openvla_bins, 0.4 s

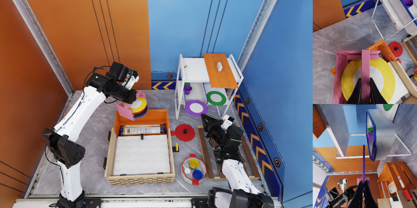R 227 60 807, -40 -66 63, -1 69 72, 3. L -113 -27 820, 35 20 92, 87 30 -39, 14. Camera 891, -1 -65 -76

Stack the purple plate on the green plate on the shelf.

162 123 130 134 149 154 0 128 128 128 128 128 128 0
